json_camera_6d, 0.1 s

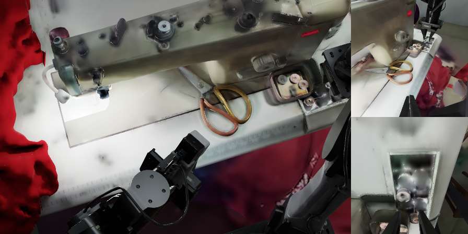R 329 -66 1013, -6 29 95, 31 91 -26, 26. L 38 63 843, 62 -51 59, 73 66 -19, 0. Camera 989, 0 -29 -96
{"right": {"position": [0.329, -0.066, 1.013], "rotation": [0.948, -0.283, 0.145, 0.312, 0.914, -0.259], "gripper": 0.026}, "left": {"position": [0.038, 0.063, 0.843], "rotation": [0.290, -0.553, -0.781, 0.728, 0.657, -0.195], "gripper": 0.000}}

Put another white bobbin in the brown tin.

{"right": {"position": [0.339, -0.081, 1.014], "rotation": [0.954, -0.282, 0.101, 0.298, 0.930, -0.217], "gripper": 0.026}, "left": {"position": [0.038, 0.062, 0.844], "rotation": [0.290, -0.553, -0.781, 0.728, 0.657, -0.195], "gripper": 0.000}}
